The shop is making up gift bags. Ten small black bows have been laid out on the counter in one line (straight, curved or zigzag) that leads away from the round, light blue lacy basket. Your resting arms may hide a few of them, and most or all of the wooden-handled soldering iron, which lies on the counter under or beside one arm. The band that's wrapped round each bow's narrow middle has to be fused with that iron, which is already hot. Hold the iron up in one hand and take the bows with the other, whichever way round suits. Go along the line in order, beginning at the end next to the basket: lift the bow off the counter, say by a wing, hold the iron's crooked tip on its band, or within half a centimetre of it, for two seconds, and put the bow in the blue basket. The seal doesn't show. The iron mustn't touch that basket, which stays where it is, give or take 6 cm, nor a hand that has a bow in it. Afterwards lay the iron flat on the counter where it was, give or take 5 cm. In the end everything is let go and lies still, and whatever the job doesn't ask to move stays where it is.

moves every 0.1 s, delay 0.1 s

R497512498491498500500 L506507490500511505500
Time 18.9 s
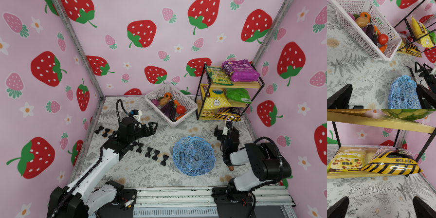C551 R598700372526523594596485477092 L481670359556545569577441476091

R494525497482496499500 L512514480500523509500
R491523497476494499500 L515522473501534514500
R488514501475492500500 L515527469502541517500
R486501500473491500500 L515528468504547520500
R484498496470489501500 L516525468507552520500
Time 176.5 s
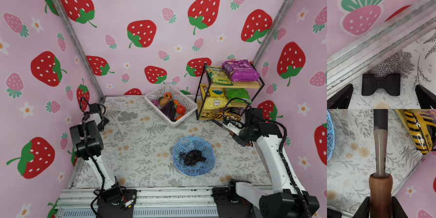C551 R595675342510590542563462567029 L382718384462589527555498584089

R426494534528465480490 L502516495
R435510513524470484490 L503513494
R443515502521474488490 L504512493497501499500
R463511499518483492490 L503509493497501499500
R476506501515490495490 L503508494
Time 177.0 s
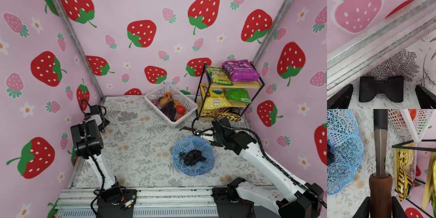C551 R565680347497577563513438577029 L382720384462589527555498584089

R491498506512497498490 L503507494
R499494509510501500490 L503507494
R503492509508503501490 L503507494
R503493507507503501490 L503506495
R504495506506503500490 L502504496499500499464
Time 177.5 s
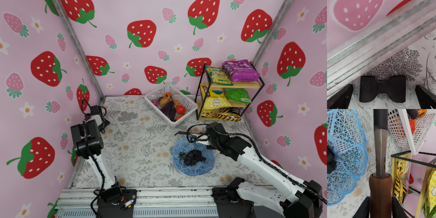C551 R560682347493574567505433574029 L382721383462589526555499584089

R504495506506503500490 L503504497499500498464
R503496505505502500490 L504504497499500498481
R502497503504501500490 L504504497499500498490
R501498502 L504504497499501498490
L504504497499501498490
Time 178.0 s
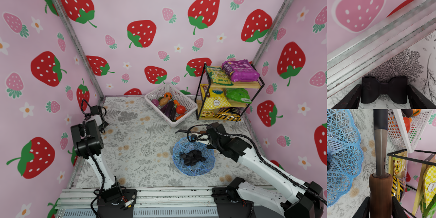C551 R561681348495570571506429570029 L381721383461588526555499584064

L506498490496500497490
L509493483492499495490
L514473491495505496490
L518453502499511498490
L534444501502523500490
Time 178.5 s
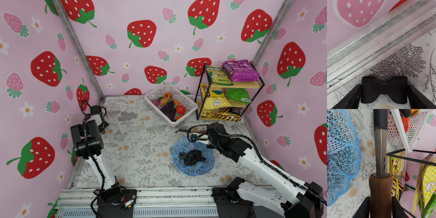C551 R561681349495569572506428569029 L383721381464591522556501583064

L546438503506532502490
L566447496507541502490
L578462488504545501490
L584475485503547501490
L584478486503548501490
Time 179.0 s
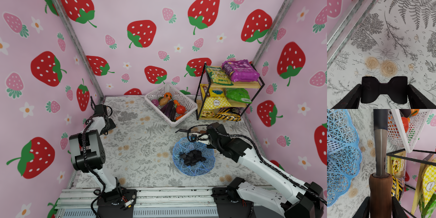C551 R561681349495569572506428569029 L405708375479592534584500554064

L583476487505548500490
L581474488506547500490
L582475487506547500490
L583476485506547500490
L583477484505548499490
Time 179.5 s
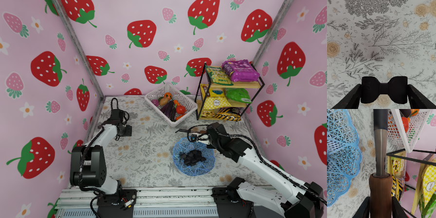C551 R561681349495569572506428569029 L439705367503592539600499496064

L582477482505547499490
L582477482505547498490
L583475482505548498490
L584472484506548497490
L585473485506549496490
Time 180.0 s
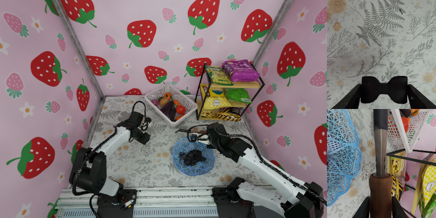C551 R561681349495569572506428569029 L472702357525593528579497439064

L579477490504542496490
L573478496504535496490
L565479503504523496490
L560481506504515496490
L549484508503509496490
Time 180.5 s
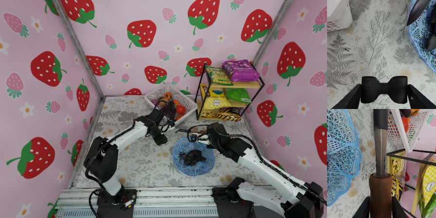C551 R561681349495569572506428569029 L501699353536592514543497410064

L541485511503505496490
L532484511503502497490
L529483511503501497490
L524480509503500497490
L519478508503500497490
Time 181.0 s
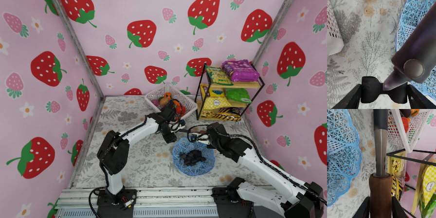C551 R561681349495569572506428569029 L514699355537592511536497407064

L513476507503499496490
L510474507504499496490
L508477506504500496490
L508480505504500497490
L508482505504500496490
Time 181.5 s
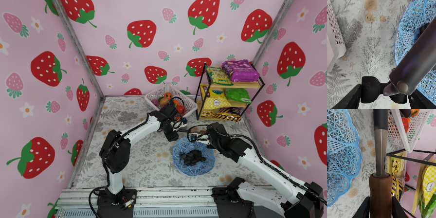C551 R561681349495569572506428569029 L516696356538592511536496407064

L508482505504500496490
L509482505504500496490
L509482505504500496490
L508483505504500497490
L506488503503500497490
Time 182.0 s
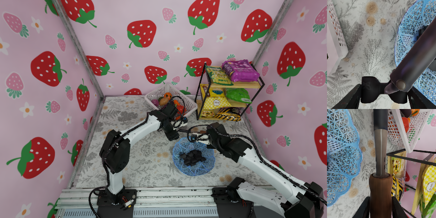C551 R561681349495569572506428570029 L517694357539591513536497407064

L503493501
L500496500
L500496500
L500496500
L500496500
L500497500
L500498500
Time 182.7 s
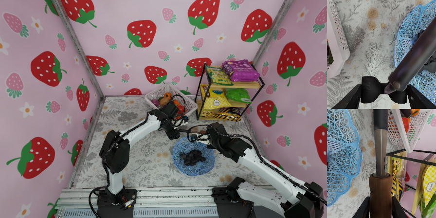C551 R561681349495569572506428570029 L518692358540590514536498407064

hold
hold
hold
L495500498
L489500496501501500490
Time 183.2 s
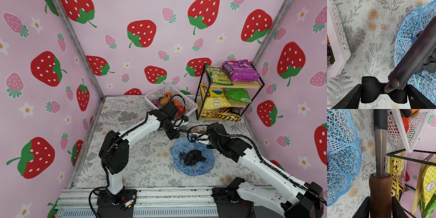C551 R561681349495569572506428570029 L518692358541590514536498407064

L482499495
L478498496501500499490
L483505498500499500490
L489514498
L500516500
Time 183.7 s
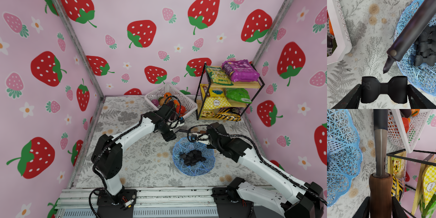C551 R561681349495569572506429570029 L512691355541590516537500407064

L506514502498501501490
L511508505
L514507506
L516507507497501502490
L515508507497500502490
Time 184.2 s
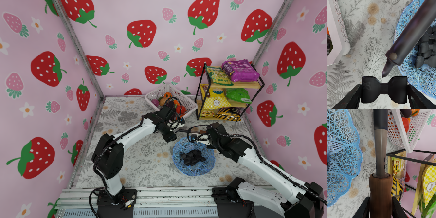C551 R561681349495569572506429570029 L514692355542589516537500407064

L512507505496500503490
L509507502496500504490
L507502503497500503490
L505498504
L504498503
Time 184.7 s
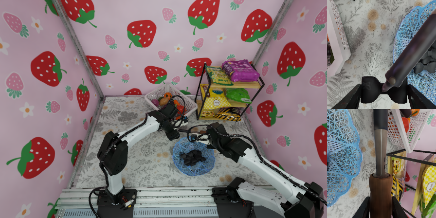C551 R561681349495569572506428569029 L518691357541590516537499407064

L504500503
R501503499 L505502502
R501503499 L505503502
R501503499 L505503502
R500503499 L505503502
R500503499 L505503502
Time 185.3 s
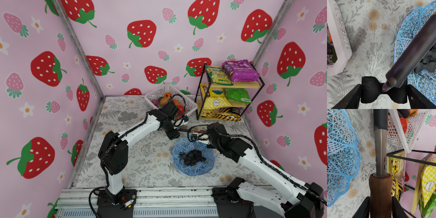C551 R561680349494569573507428569029 L518690358540590515537500407064

R500503499 L504503501
R499503499 L503502500
R499502499 L502501499
R499502499
hold
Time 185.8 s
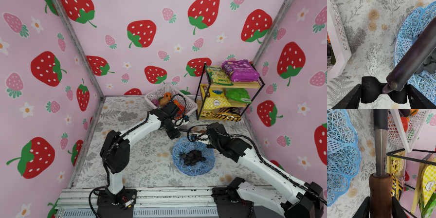C551 R561680349495569572507428569029 L519691358540591514537499407064

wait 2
L495499497501501499490
L490499495
L482499494502501498490
L475496494503500498490
R500496502 L476498495503500499490
R501495502 L480504498502499500490
R500495502 L490509500
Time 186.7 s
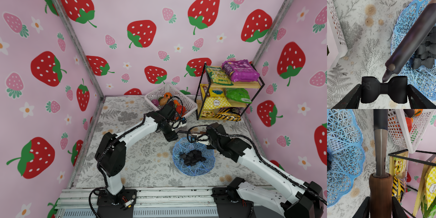C551 R561682348495571570505430571029 L515692355542590513536497407064

R500495503 L495512500500499503490
R500495503 L500507503
R500495503 L502506505500499503490
R500495502 L505506506500499503490
R500495502 L505506505500499504490
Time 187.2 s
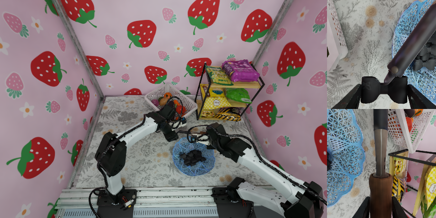C551 R561682348495571571505430571029 L516693356543589514536497407064

R499496502 L503503504499499504490
R498496501 L502500503500499504490
R498497501 L499496504500498503490
R499498500 L496493503501498503490
L494496502501498503490
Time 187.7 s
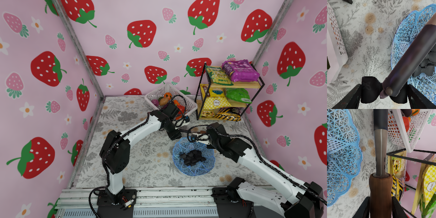C551 R561681349495569572506428569029 L521692357544589513535497406064

L492500502500498504490
R500502499 L492503501500499504490
R500502499 L492503501500499504490
R501502499 L492503501501499504490
R501502499 L492503501501499504490
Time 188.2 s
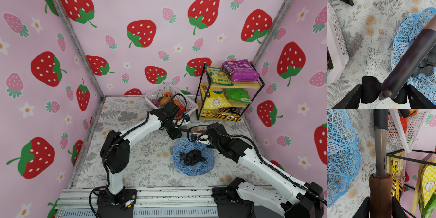C551 R561680349494569573507428569029 L521690358543589513535497406064

R501502499 L493503501501499503490
R501502499 L493502501500499503490
L494502501
L496501501
L497501501
